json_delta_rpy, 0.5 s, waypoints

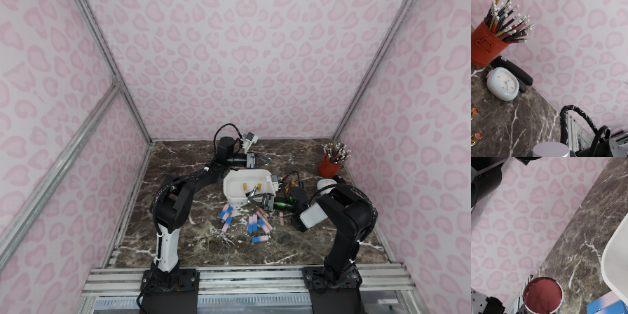R 272 -15 138, 22 98 -3, 54 -14 -83, 21. L 390 -79 243, 0 -100 -7, -64 -6 76, 20. Camera -113 63 883, 63 -1 -77, -2 -100 1

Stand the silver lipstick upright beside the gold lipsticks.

{"right": {"position": {"x": -3.5, "y": -2.0, "z": 0.1}, "rotation": {"roll": 0.3, "pitch": -0.4, "yaw": -0.3}, "grip": 0.00}, "left": {"position": {"x": 5.8, "y": -1.1, "z": -11.1}, "rotation": {"roll": 0.9, "pitch": 1.2, "yaw": 0.0}, "grip": 0.00}}
